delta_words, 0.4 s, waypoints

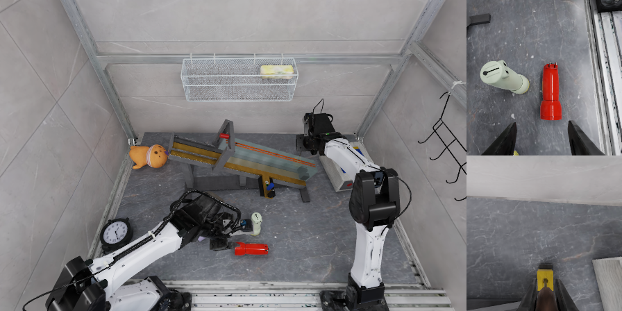R 293 748 683, -4 74 67, 100 1 5, 20. L 8 759 288, 63 77 10, 1 12 -99, 56. Camera 896, 0 77 63, 100 0 0

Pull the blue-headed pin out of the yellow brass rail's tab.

R down 2 near 1 tipaway 0 open 22 L right 0 tipaway 0 close 2
